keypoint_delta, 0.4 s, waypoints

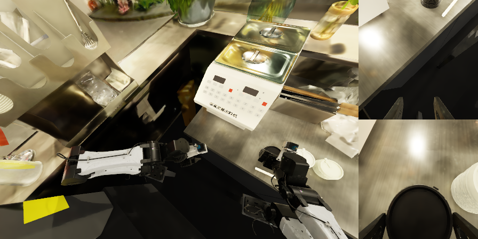R 377 658 108, 34 71 62, 88 1 -48, 89. L 0 600 112, 68 73 10, 14 0 -99, 42. Camera 729, -13 88 46, 99 15 0

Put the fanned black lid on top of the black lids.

R500499501495503501505501496 L500499500501501495501501504
